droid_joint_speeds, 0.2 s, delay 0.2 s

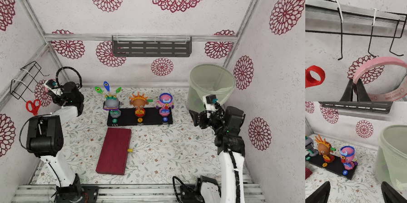R joints -16 50 52 -27 -37 -14, 297 -283 310, 87 37 -32, 40 -92 0, 81. L joints 5 110 70 40 -72 -4, 448 498 263, 25 97 -1, 96 -25 9, 5. Camera -134 -58 887, 64 -1 -77, -1 -100 1

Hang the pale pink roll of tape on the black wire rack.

[0.00, 0.00, 0.00, 0.00, 0.00, 0.00, 0.15, 0.00, -0.01, 0.02, -0.11, 0.00, -0.08, 1.00]
